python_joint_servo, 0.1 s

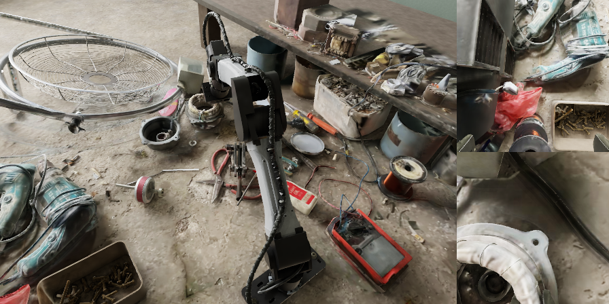R joints -18 140 122 -41 0 0, 569 -418 74, 49 -16 -86, -32 -95 -1, 16. L joints 14 78 98 -83 6 11, 281 277 319, 48 0 -88, 2 -100 1, 93. Camera -117 3 702, 55 -38 -74, -57 -82 0
right.servo_j([-0.322, 2.448, 2.132, -0.712, -0.008, 0.006])
right.gripper.move(0.016)
left.servo_j([0.236, 1.357, 1.719, -1.447, 0.112, 0.187])
left.gripper.move(0.093)

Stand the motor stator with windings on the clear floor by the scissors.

right.servo_j([-0.325, 2.416, 2.141, -0.661, -0.023, 0.007])
right.gripper.move(0.000)
